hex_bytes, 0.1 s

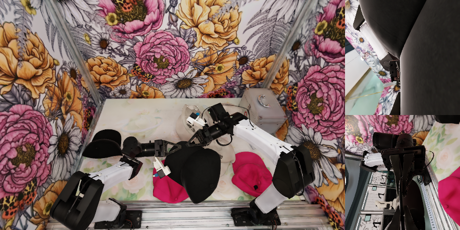R 61 601 355, -90 17 -39, 5 95 31, 6. L 17 607 345, 99 -11 2, 9 89 44, 5. Camera 866, -1 76 65, 100 1 0

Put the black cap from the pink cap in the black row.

800800800800800800FFF800800800800800800FFF
